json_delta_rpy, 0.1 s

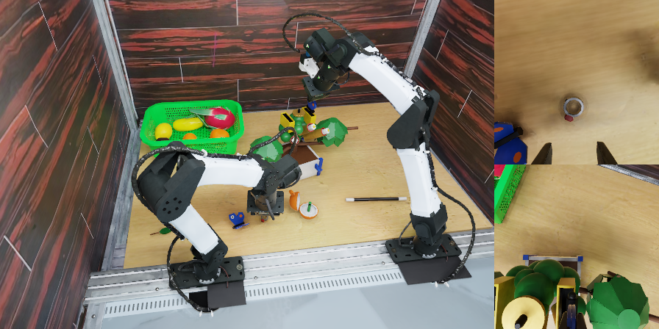R 414 -56 270, 47 14 -87, 30 -96 1, 5. L 147 126 58, 31 -8 -95, -18 -98 3, 39. Camera -462 256 835, 72 -9 -68, -12 -99 0

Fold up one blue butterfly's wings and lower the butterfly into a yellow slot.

{"right": {"position": {"x": 0.4, "y": 0.0, "z": 0.0}, "grip": 0.00}, "left": {"position": {"x": 0.1, "y": -0.1, "z": 0.4}, "rotation": {"roll": 0.2, "pitch": 0.2, "yaw": 0.1}}}
